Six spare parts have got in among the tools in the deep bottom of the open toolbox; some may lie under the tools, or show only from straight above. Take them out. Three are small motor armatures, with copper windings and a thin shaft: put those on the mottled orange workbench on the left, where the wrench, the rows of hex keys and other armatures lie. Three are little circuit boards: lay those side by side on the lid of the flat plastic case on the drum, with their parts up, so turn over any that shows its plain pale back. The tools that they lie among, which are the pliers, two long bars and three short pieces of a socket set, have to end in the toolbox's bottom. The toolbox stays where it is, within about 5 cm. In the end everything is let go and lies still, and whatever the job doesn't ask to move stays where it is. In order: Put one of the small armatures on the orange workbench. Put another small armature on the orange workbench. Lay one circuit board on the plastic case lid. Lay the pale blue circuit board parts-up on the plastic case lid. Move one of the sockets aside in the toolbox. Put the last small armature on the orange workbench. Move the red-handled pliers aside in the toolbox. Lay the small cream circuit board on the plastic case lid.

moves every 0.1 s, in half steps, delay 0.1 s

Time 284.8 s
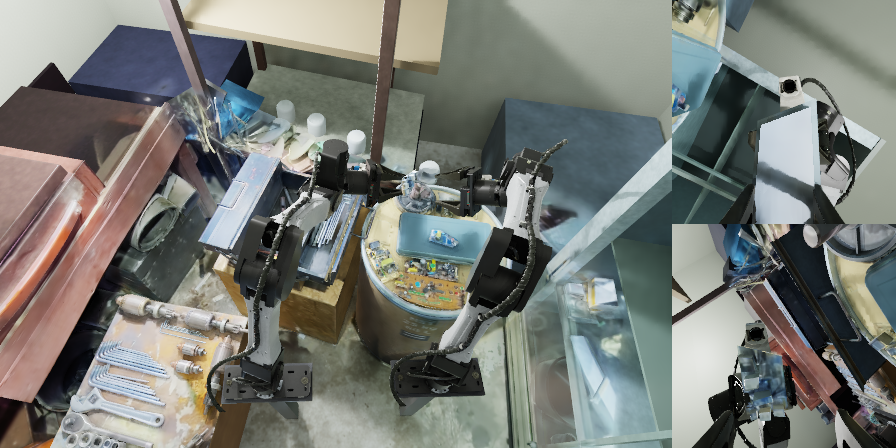C558 R559693394420543543508578438061 L541691397599511503508414550035

R486478495504498506500 L501514488496508498500
R488482495502498506500 L501514490496506498500
R490486495 L501510492
R494494496 L500504496
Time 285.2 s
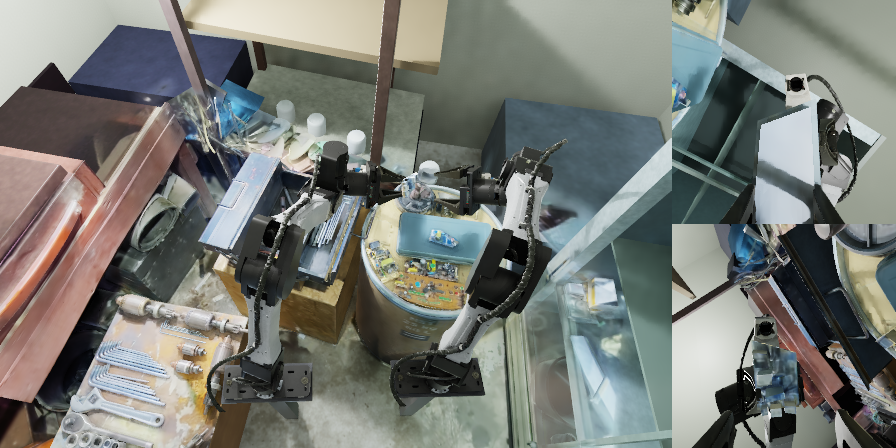C558 R558690393419540543507580440061 L541693395600510500508415552035

L502500498
hold
hold
hold
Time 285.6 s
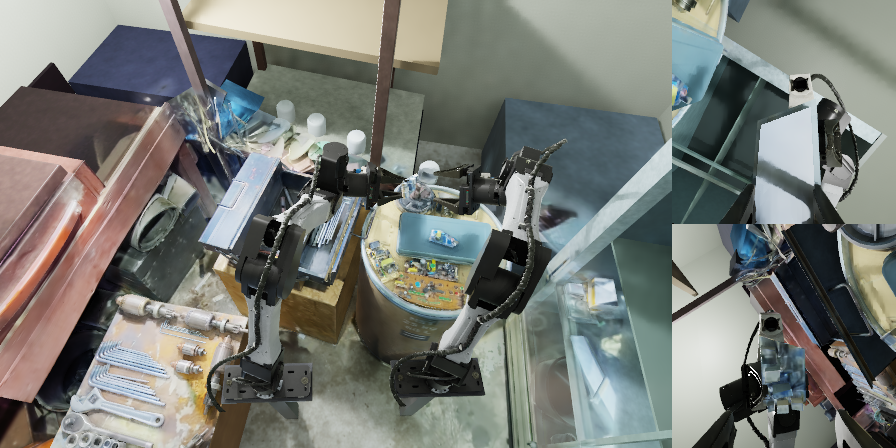C558 R557690393419539543506579440061 L541693395600509499508415552035

hold
hold
hold
R483512511
R463522522502500500500
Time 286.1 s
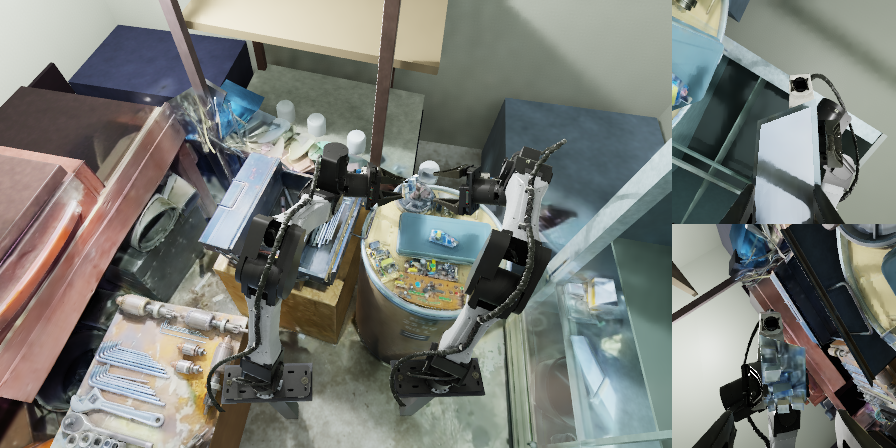C558 R557690393418539543506579439061 L541693395600509499508415552035

R452526529
R454518537508502497500
R472508540512504495500
R484504539512506495500
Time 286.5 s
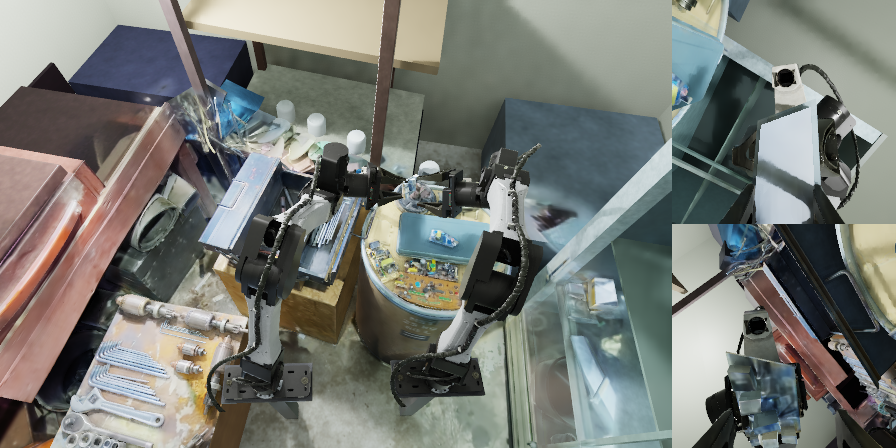C558 R547695395416538539505577436061 L541693395600509499508415552035

R492504535510506493500
R494506528508506494500
R499502522508506494500
R505500518507504492500
